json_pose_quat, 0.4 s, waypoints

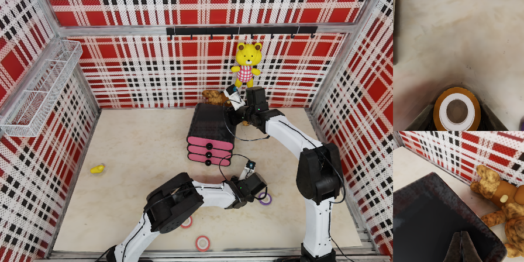R 557 -76 196, 67 50 -55, 61 -80 1, 0. L 312 -139 14, 63 -28 -72, -41 -91 -1, 52. Camera -124 61 896, 63 -1 -77, -1 -100 0
{"right": {"position": [0.557, -0.076, 0.196], "rotation": [0.145, -0.834, -0.285, -0.449], "gripper": 0.000}, "left": {"position": [0.312, -0.139, 0.014], "rotation": [0.074, 0.907, -0.198, 0.365], "gripper": 0.052}}

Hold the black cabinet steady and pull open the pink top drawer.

{"right": {"position": [0.552, -0.077, 0.181], "rotation": [0.146, -0.846, -0.287, -0.425]}, "left": {"position": [0.312, -0.145, 0.015], "rotation": [0.084, 0.902, -0.206, 0.370], "gripper": 0.070}}
